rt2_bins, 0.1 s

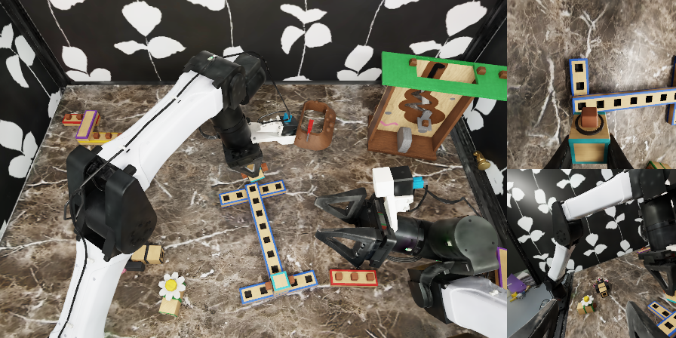R 204 -99 244, 16 98 14, 93 -10 -37, 65. L 372 15 126, -12 -28 -95, -96 -20 18, 31. Camera 1 5 712, 53 1 -85, 0 -100 -1

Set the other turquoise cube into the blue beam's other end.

0 128 128 128 128 128 128 74 128 128 125 128 128 128 255
